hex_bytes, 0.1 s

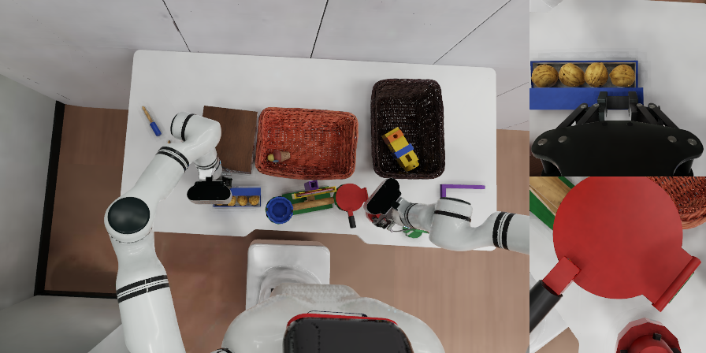R 335 873 -36, 0 100 0, 62 0 79, 48. L -140 874 29, 1 94 -33, -100 1 0, 22. Camera 955, -1 100 8, 100 1 0

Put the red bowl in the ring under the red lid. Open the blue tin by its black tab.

800800800800800800F178027F98017FE800809FFF
